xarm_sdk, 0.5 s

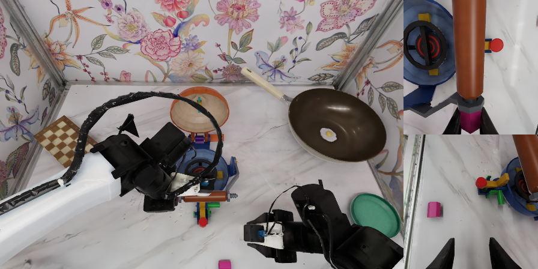R 144 -123 101, 20 66 -73, 97 -6 22, 43. L 223 72 132, 11 -21 -97, -99 -2 -11, 22. Camera 8 8 696, 58 -1 -81, 0 -100 1
right.set_servo_cartesian([143.5, -123.0, 100.9, 163.2, -40.8, 97.8])
right.set_gripper_position(382)
left.set_servo_cartesian([223.2, 72.3, 131.9, -173.6, -11.9, -90.0])
left.set_gripper_position(193)

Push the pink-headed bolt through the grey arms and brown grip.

right.set_servo_cartesian([108.5, -113.0, 67.4, 199.2, -43.8, 76.8])
right.set_gripper_position(392)
left.set_servo_cartesian([223.2, 72.4, 131.8, -173.5, -12.0, -90.0])
left.set_gripper_position(0)
